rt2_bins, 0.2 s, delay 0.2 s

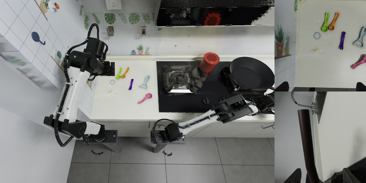R 213 -875 109, 38 -91 -19, -23 11 -97, 59. L 275 152 303, 48 -1 -88, 1 -100 2, 94. Camera -168 -45 887, 48 3 -88, 2 -100 -2

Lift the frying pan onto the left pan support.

0 128 128 128 128 127 127 91 128 128 128 128 128 128 0
